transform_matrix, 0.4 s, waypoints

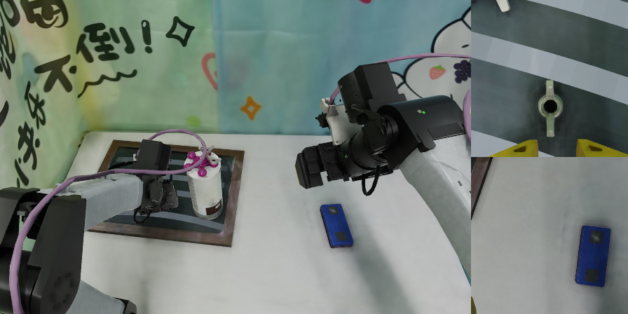R 262 -147 261, 44 13 -89, 29 -96 0, 90. L 314 225 43, 46 14 -88, 29 -96 0, 21. Camera -118 -2 726, 65 5 -76, 7 -100 -1
right matrix: 0.846 0.294 0.445 0.262 0.262 -0.956 0.133 -0.147 0.464 0.004 -0.886 0.261; gripper: 0.090
left matrix: 0.841 0.285 0.460 0.314 0.251 -0.958 0.136 0.225 0.480 0.001 -0.877 0.043; gripper: 0.021

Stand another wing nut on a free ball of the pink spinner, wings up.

right matrix: 0.846 0.294 0.444 0.263 0.262 -0.956 0.133 -0.147 0.464 0.004 -0.886 0.261
left matrix: 0.844 0.285 0.455 0.317 0.253 -0.959 0.131 0.230 0.474 0.004 -0.881 0.025; gripper: 0.020
